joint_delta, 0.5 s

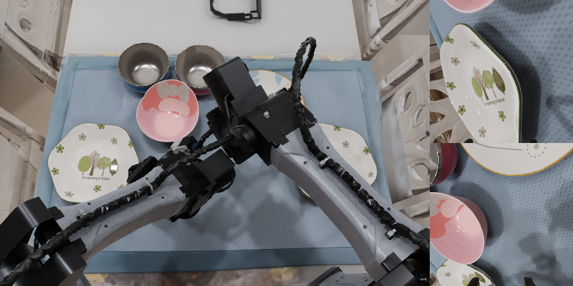R joints 34 86 75 -55 3 87, 300 -41 174, 36 18 -91, -73 -55 -40, 31. L joints -50 93 56 -62 -43 -15, 239 126 91, 45 53 -72, -44 -57 -70, 38. Camera -1 0 850, 38 -3 -92, -1 -100 3

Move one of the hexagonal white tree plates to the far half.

R499500507500499498499 L455540479450471380501
